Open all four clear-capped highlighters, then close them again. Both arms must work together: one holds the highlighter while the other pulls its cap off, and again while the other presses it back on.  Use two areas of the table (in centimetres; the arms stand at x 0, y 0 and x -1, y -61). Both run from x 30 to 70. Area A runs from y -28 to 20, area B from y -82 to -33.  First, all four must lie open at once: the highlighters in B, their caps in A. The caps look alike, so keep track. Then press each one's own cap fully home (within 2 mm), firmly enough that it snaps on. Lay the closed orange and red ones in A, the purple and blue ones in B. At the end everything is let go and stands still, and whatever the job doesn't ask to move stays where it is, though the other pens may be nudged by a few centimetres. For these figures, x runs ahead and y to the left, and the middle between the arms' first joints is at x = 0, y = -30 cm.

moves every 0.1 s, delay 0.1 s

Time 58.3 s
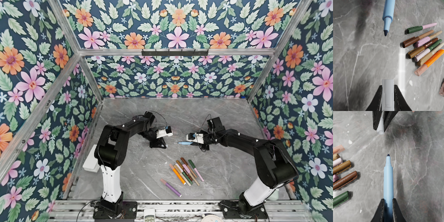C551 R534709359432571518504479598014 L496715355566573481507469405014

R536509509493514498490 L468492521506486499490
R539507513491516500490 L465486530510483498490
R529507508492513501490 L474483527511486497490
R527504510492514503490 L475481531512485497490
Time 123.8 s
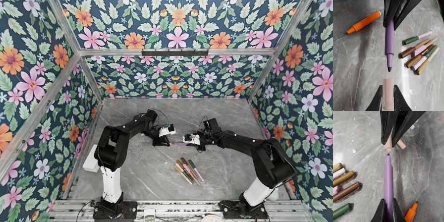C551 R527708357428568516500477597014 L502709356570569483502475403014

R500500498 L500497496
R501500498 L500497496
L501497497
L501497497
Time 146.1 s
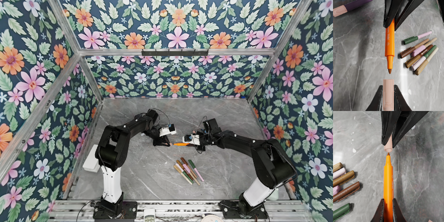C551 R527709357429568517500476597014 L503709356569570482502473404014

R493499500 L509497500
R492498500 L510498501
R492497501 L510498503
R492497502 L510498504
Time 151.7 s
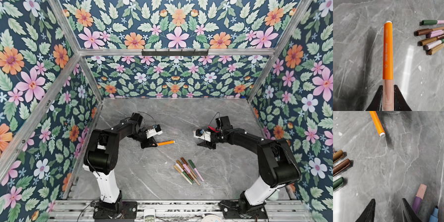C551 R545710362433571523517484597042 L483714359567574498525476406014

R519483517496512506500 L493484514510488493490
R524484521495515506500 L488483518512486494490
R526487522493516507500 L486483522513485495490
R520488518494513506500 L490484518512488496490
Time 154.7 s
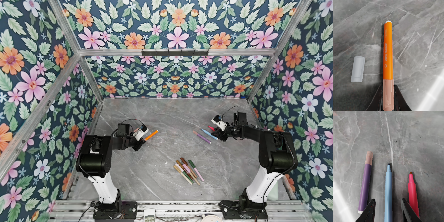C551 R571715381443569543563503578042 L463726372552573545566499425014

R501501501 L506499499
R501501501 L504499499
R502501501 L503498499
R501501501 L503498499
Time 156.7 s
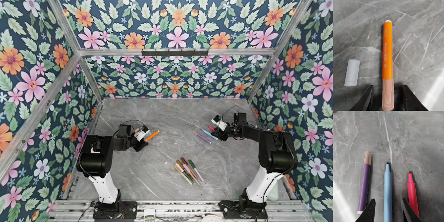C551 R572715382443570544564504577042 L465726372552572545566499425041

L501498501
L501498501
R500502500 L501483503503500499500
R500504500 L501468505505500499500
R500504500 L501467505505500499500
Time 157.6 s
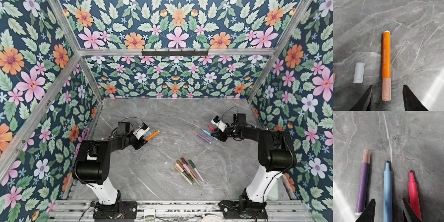C551 R572718382443570543564505577042 L465717372553572545566499425041

R499508501 L490471530500500497500
R500508501 L485487534498500497500
R500509501 L485511530497500498500
R500509501 L489524522
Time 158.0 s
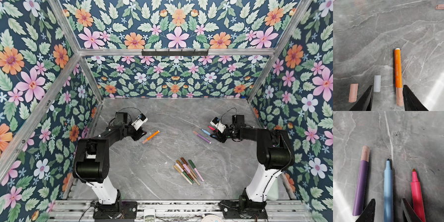C551 R571721382443570543564505577042 L463709381555570546566498425041

R500506501 L495518513
R500504502 L497511513505502500500
R501503502 L498505515508501501500
R501503502 L498506514508501501500
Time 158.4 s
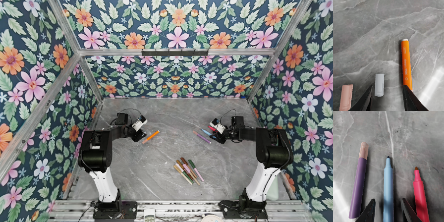C551 R571723382443570543564505577042 L462719383555573541566493425041

R500504501 L498509510506501501500
R500503500 L499509507504501501500
R500502500 L499507507504501502500
R500502500 L498505507505500502500
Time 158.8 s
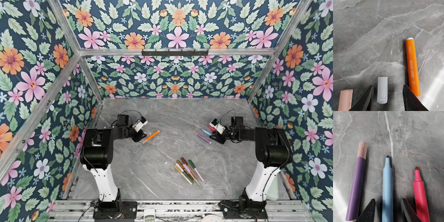C551 R571724382443570543564504577042 L462723384555572542565494425041

R500502501 L497506507505500502500
R500503500 L498507506504500502500
R501503500 L498507507504500502500
L498504506504500502500
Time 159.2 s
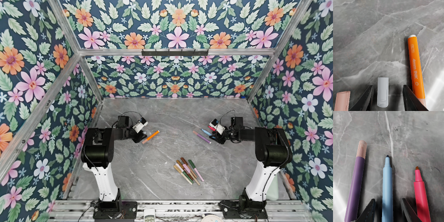C551 R571725382443570543564504577042 L462725384555572543565495424041

L498501506504500502500
L498500505503500502500
L498500505502500502500
L498500505502500502500
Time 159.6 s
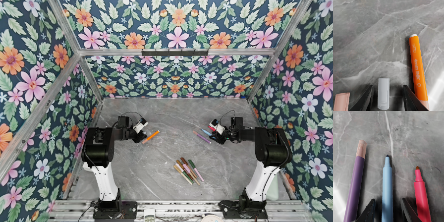C551 R571725382443570543564504577042 L462726385555571543565496424041

L498500505502500502500
L498500505502500502500
L498500505502500502500
L498500505502500502500
L498500504
L498500503
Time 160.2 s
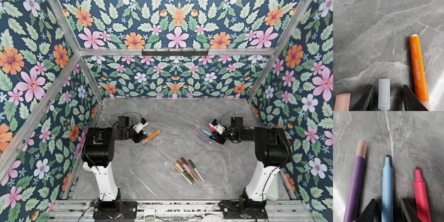C551 R571725382443570543563503577042 L462726385555571544565497424041

L498500503
L498500503
L498500503
L498500503
L498500503
L498500503
L498500502
hold
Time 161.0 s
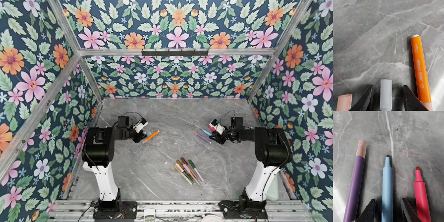C551 R571725382443570543563503577042 L462726386554571544565498424041

hold
hold
R500500499500500499460 L499500500500499500460
R500500500500500499460 L499499500500499500460
R500500499500500499482 L500499499500500500480
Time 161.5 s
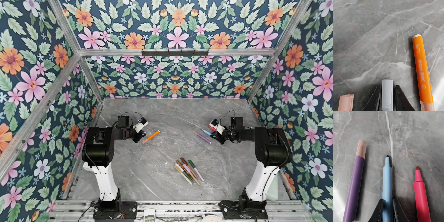C551 R571725382444570543563503577016 L462726386554572545565499424017

R500500499500500500487 L500499499500500500487
R500500499500500500487 L500499498500500499487
R500500499500500500487 L500499499500500499487
R500482501502500499490 L500482500502500499490
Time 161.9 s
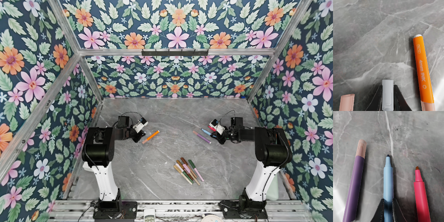C551 R571725382444570544563503577014 L462726386553572545565499424014

R500465503504500499490 L500465502504500500490
R499452501504499499490 L502453500503501499490
R496441502505498499490 L504441500504501499490
R486443498506493499490 L513444494502506497490
R476451492506489499490 L522454484498511495490
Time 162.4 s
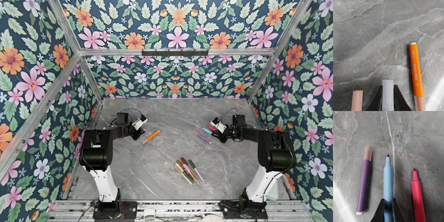C551 R571717381444571543563502578014 L461717387553571546565500424014

R465465482505484499490 L533469473493516493490
R460473478505482499490 L540477466491519491490
R471477486506486500490 L531481472494515492490
R471476485508486501490 L532478472495516491490
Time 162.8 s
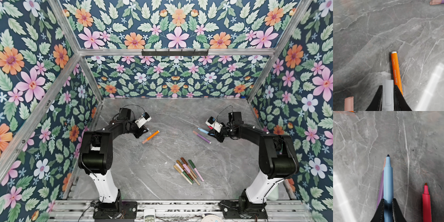C551 R562711376440571537552499586014 L469711382559573535556494417014

R468475483509484502490 L534475472496517491490
R473476485508487502490 L529475478497515491490
R466474482509484503490 L534474475496517491490
R465474480509483504490 L535476472495517490490
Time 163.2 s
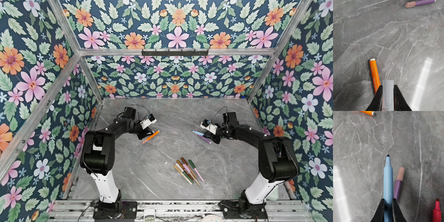C551 R554709372437571532540494591014 L477708376566572522543488411014

R471477483508486504490 L529479476495514491490
R467476481508484504490 L532482472493516491490
R465475480509483504490 L534483470491517491490
R470476483508486504490 L528485475492514492490
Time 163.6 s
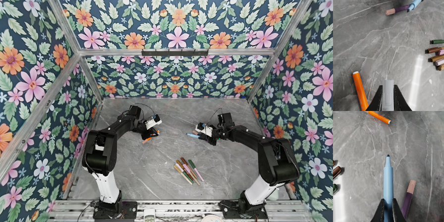C551 R545706367433569527527490596014 L486704370571570510530483406014

R467477480508484505490 L532487470491516493490
R468480480508484504490 L530489469491516493490
R472482482507486504490 L527490472492514494490
R474488484507488503490 L523497474493511495490
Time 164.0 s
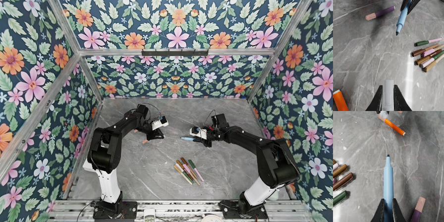C551 R536705362430568520513485598014 L495703365573568496515478404014

R481492489506491503490 L517502478494509497490
R483495492507493502490 L514504481495507497490
R485495495507494502490 L513504484495507498490
R488496497506495502490 L510501486496505498490
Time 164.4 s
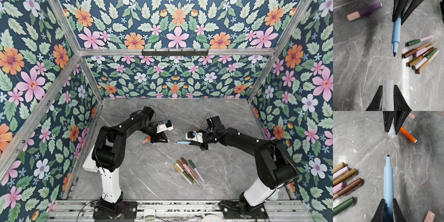C551 R531706357428568515504483598014 L500705360571569487507475404014

R491497500505497501490 L507501489497504498490
R493499502505498501490 L505501491497503498490
R494501502504499500490 L504503492498502499490
R495503501503499500490 L504505492
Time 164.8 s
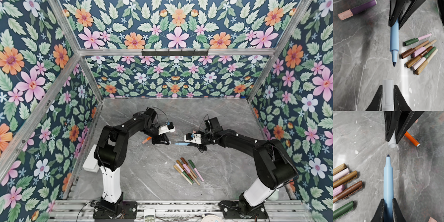C551 R529707356428567515501480598014 L502707358571569484503474404014

R495503502503499499490 L504505492499502500490
R495500502503499500490 L502505491
R496498502503499500490 L500505491497501500490
R496496502503499501490 L499504491496501500490
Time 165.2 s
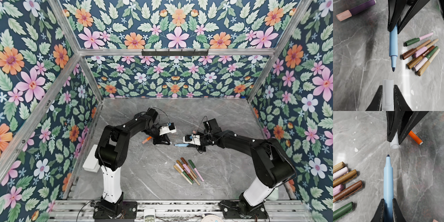C551 R528710356429569515501480598014 L503708358570570484502475403014

R497495502503499501490 L499503491496500499490
R497495502503499501490 L499502491496500499490
R497495501 L500500491497500499490
R497495501 L500500491497500499490
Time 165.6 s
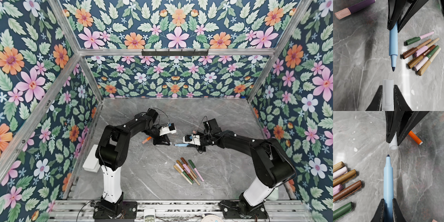C551 R528710356429568515500479598014 L503709358570570484502475403014

R497495501 L500500491496500499490
R496495502 L499499491496500499490
R496494502 L500499491496500499490
R496494502 L500499491496500499490
R496494502 L500499491496500499490
R496494502 L500499491496500499490
R496494502 L500499491496500499490
R497494502 L500499491496500499490
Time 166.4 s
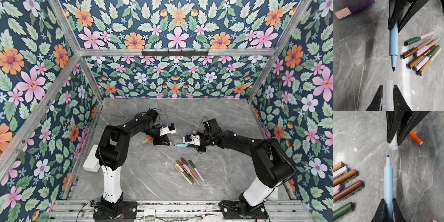C551 R528710356429569515500479598014 L503710358570570484502475403014

R498495502 L500498492497500499490
R499495502 L501496495
R499495502 L501495497
R499496502 L501494499
